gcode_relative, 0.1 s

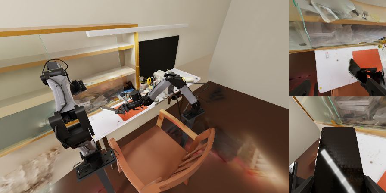R 259 172 95, 35 89 -30, 76 -46 -47, 79. L 295 381 301, 62 -24 -74, 2 -95 31, 90. Camera -402 326 689, 70 -42 -58, -51 -86 0

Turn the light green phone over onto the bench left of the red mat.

T1 G91 G1 X0.4 Y5.2 Z-2.2 A-1.2 B-1.2 C1.1 S65.5
T2 G91 G1 X-0.2 Y7.7 Z5.1 A2.0 B0.3 C-0.4 S90.4
